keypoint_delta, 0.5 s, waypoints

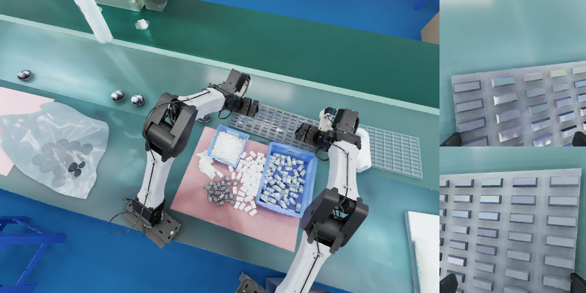R 347 771 388, -11 85 52, 92 29 -27, 95. L 110 765 520, 50 80 33, 82 -32 -48, 95. Camera 798, 0 91 41, 100 0 0

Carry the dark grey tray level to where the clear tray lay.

R502499499506502500498498501 L497506502494505506490499502
